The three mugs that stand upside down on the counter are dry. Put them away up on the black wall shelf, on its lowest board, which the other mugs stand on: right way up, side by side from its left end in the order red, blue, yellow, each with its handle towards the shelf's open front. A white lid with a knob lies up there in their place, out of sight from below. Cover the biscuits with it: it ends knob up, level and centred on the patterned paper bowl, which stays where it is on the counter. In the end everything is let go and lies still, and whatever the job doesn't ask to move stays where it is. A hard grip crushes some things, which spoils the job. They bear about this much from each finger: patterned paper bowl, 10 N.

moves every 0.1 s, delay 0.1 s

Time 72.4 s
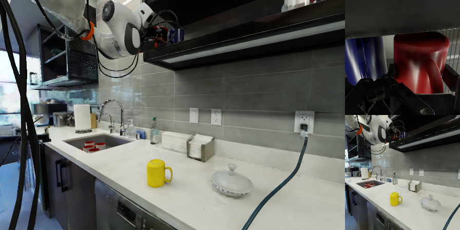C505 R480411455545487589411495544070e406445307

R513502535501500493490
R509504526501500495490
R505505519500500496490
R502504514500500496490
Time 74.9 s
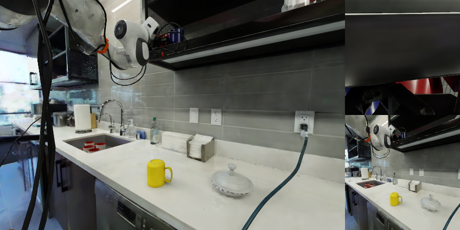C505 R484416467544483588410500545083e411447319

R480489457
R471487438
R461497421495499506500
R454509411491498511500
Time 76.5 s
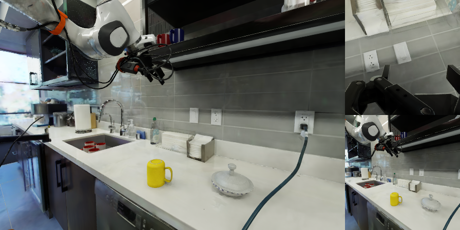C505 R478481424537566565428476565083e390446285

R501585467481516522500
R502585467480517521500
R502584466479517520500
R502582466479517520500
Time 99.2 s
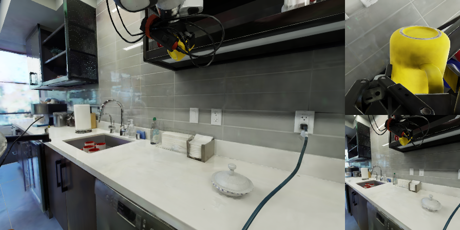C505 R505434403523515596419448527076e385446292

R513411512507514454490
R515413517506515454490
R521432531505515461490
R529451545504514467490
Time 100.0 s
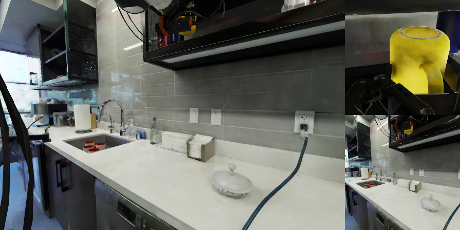C505 R514409422543486589410497543076e397444302

R534501549501502496490
R526501537502502496490
R517501524502502496490
R510501514502502496490
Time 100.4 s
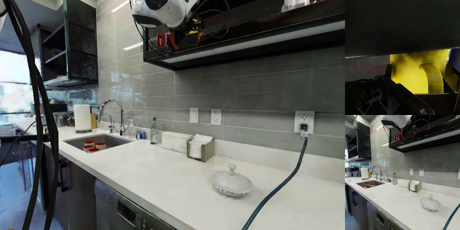C505 R522413435543486589410498543076e408445310

R506503508501502497490
R504505505500502497490
R503507505
R503510505
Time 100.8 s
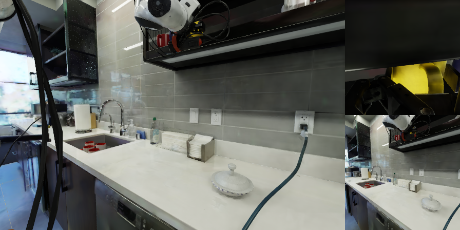C505 R523414435543484589410498544076e410446311

R503509505
R503509505
R503509505
R503509505
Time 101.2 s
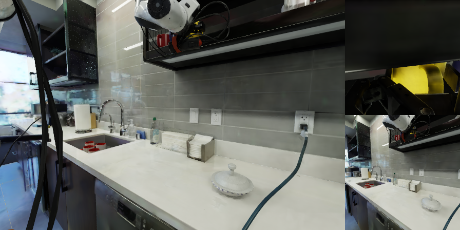C505 R523414436543483588410498544076e410446312

R503509505
R503509504
R503509504
R503509504
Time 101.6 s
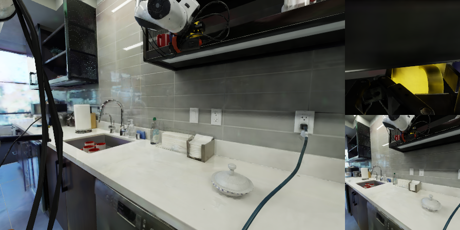C505 R523414436543482588410499544076e410446312

R503505504498500500514
R503501504498500500514
R498500494498500500514
R492497483498500500508
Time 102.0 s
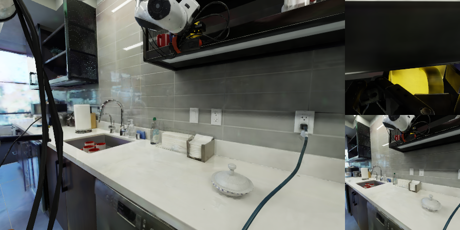C505 R523414436544483588410499544085e410446311

R483491464
R473490449
R461488438497501502500
R450488433494502503500
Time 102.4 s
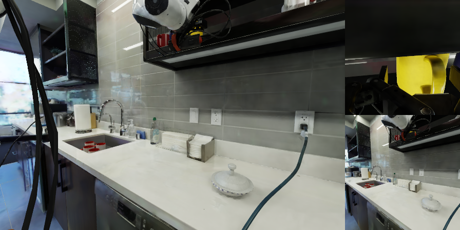C505 R523413429546483587411500546089e406445308

R447490439492503504500
R449494445492504505500
R456498454492504506500
R464502461492504506500
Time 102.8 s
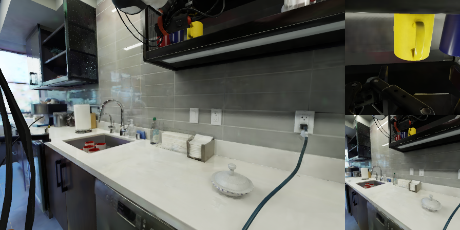C505 R510406413549490586413500550089e391445297

R471504468493504505500
R475505472493505505500
R479505477494504504500
R482505480495503504500
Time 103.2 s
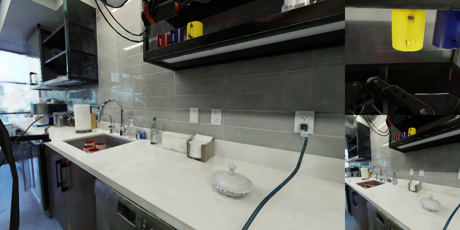C505 R504405406553495585415500553089e383446293

R486505485496502503500
R490506489497501503500
R492506493497500502500
R493506495497500502500
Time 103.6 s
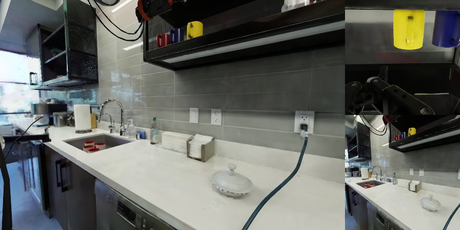C505 R501405403555498584416500555089e378447292

R494505496497500502500
R494505496
R494503496
R495502497
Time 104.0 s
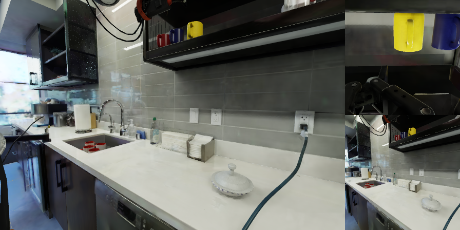C505 R501406402555500583417500555089e377448292

R496501498
hold
hold
hold
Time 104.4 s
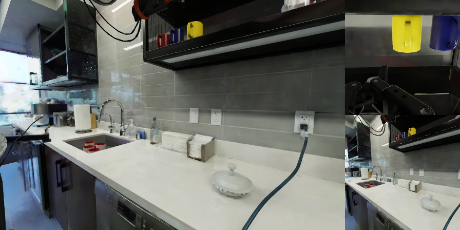C505 R499407401555501584416500555089e375448292

R502499501
R502499501
R502499501
R502499501
R502499501
R502499501
R502499501
R502498501
R501498501
R501497500
R501497500
R501497500
R501497500
R501498500
hold
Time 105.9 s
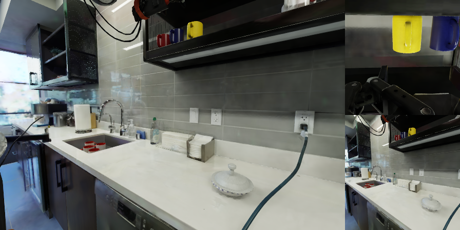C505 R500407402555501584416500555089e375448292

hold
hold
hold
hold
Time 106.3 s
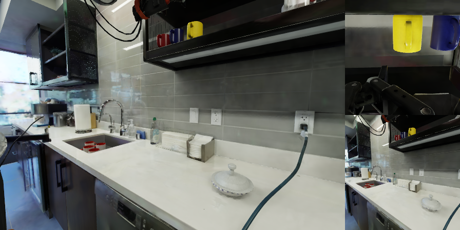C505 R500406402555501584416500555089e376448292

hold
hold
hold
hold
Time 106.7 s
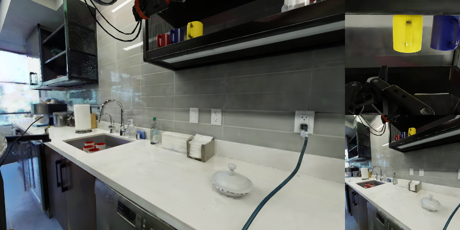C505 R500406402555501583417500555089e376448292

hold
hold
hold
hold
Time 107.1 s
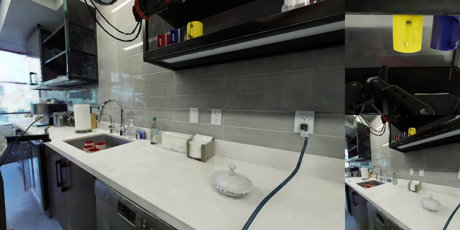C505 R500406402555501583417500555089e376448292

done
